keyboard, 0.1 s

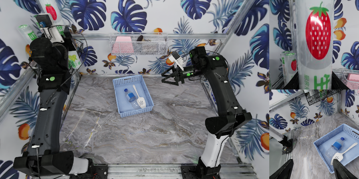R 155 439 438, -92 38 4, 19 35 92, 73. L -301 225 499, -19 -30 93, 98 0 20, 48. Camera 808, 0 78 63, 100 0 0

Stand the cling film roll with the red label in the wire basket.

L> a15 f1 w1 q2 x43
